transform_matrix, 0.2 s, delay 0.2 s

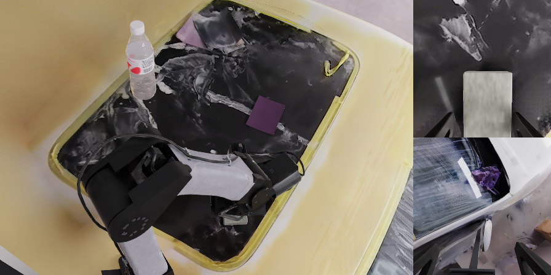R 276 -346 311, 47 2 -88, 3 -100 -1, 92. L 234 444 32, 5 48 -87, 96 -27 -10, 67. Camera 5 -6 886, 22 58 -78, 94 -35 0
right matrix: 0.881 0.028 0.472 0.276 0.020 -1.000 0.022 -0.346 0.473 -0.010 -0.881 0.311; gripper: 0.092
left matrix: 0.285 0.957 0.049 0.234 0.831 -0.272 0.484 0.444 0.477 -0.097 -0.874 0.032; gripper: 0.067

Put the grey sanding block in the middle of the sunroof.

left matrix: 0.290 0.955 0.065 0.237 0.832 -0.285 0.475 0.442 0.472 -0.084 -0.878 0.030; gripper: 0.046
